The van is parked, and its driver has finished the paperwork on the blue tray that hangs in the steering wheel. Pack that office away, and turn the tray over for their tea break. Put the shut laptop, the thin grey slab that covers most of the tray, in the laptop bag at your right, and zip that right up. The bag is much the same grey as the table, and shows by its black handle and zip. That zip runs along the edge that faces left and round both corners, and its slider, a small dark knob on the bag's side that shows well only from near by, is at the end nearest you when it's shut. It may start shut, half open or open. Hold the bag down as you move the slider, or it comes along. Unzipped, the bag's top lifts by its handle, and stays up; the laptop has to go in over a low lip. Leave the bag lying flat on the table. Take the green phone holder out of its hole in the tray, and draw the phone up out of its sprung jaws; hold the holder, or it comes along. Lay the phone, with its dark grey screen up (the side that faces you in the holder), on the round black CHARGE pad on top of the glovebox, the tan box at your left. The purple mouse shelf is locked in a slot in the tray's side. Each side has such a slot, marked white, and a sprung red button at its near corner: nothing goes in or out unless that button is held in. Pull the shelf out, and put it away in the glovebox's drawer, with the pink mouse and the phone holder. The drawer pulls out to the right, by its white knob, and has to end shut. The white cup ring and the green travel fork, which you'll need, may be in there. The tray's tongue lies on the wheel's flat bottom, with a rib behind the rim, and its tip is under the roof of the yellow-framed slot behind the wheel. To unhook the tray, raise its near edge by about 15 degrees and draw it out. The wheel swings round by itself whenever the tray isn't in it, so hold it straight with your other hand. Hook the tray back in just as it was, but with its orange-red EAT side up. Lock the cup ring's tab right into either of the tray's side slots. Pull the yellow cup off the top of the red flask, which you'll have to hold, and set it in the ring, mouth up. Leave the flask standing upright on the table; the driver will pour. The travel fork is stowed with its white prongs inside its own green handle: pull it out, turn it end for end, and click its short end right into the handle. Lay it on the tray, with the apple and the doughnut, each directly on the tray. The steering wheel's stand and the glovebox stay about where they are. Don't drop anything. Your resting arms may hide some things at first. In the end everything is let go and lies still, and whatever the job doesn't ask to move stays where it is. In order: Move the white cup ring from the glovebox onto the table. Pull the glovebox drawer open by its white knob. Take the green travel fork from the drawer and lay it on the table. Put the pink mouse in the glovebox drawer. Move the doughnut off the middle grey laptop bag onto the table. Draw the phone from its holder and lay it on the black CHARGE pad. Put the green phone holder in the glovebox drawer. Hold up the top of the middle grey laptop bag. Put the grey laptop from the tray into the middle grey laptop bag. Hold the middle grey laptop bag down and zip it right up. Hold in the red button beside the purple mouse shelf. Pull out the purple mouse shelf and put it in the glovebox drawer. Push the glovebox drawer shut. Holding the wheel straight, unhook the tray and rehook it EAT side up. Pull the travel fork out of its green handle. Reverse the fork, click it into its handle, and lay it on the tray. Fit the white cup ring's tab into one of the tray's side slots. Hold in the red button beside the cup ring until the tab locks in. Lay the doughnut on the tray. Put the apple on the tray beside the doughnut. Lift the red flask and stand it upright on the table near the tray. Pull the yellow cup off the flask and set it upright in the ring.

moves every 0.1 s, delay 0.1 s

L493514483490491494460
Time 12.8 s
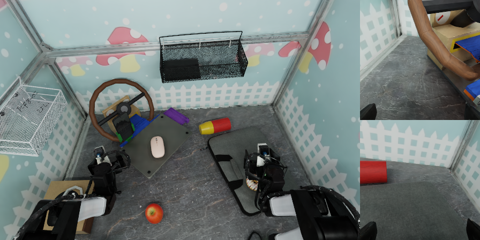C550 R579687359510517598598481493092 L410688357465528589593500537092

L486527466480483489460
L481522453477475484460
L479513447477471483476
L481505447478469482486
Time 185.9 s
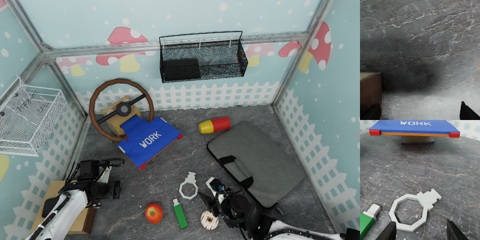C550 R516691319436535569573499568057 L416704324499594534600501500078

R474479517480503532516 L519461498499494496488
R468471524476505540500 L525437518510492495500
R466471528474506542500 L519426549526481492500
R466468528474506544500 L511428566535471490500
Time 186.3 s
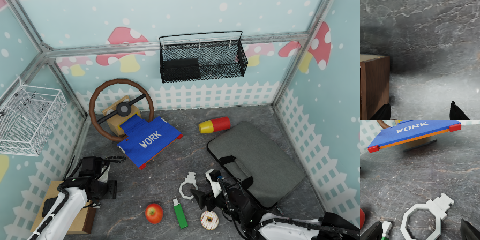C550 R510690324432532566573530561080 L417696323493595531600505508062

R467472529474506544500 L502442570538464487500
R469476529474507543500 L497447574541462487500
R470482529473507543500 L495449575543462487500
R471485530473507543500 L494447575544462487500
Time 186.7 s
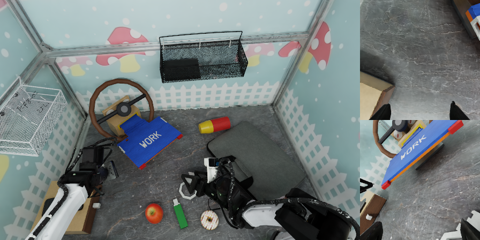C550 R500687334427522565559570541080 L415684338481584551590495543062

R472490531473507542500 L495444576545464487500
R473495531473507542500 L497443576545466487500
R474501531473507539500 L499453573539475489500
R474507530473508537500 L500463570533482491500
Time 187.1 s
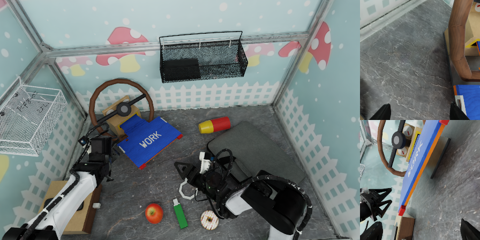C550 R490688343426512566529594515080 L410678356462568563568474569062

R473508531479507528500 L500478559523493493500
R471509532484506520500 L501488549516500494500
R473504528492504511500 L507487534512504495500
R476501524498502506500 L509482525510505495500
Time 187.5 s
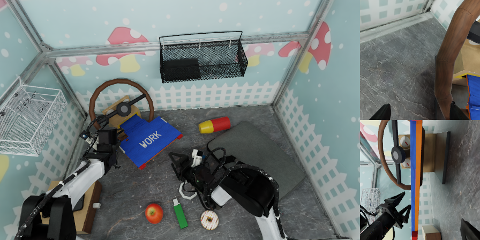C550 R479689355428504569501600495080 L406681368454561564557465574062

R486506514 L515476522511506495500
R494512507498502498500 L516475521511506495500
R500516502497502497500 L516476521510506495500
R501514502497501497500 L516477520510506495500
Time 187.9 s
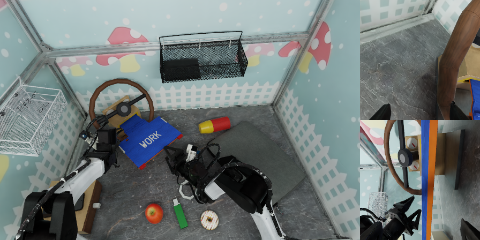C550 R476687359428501569497600496080 L406681369453560565557464574062

R500513501498501497500 L516477520510507495500
R500513501498501497500 L515482517508506495500
R500511501498501498500 L511489511505505496500
R500508501 L508494506503504498500
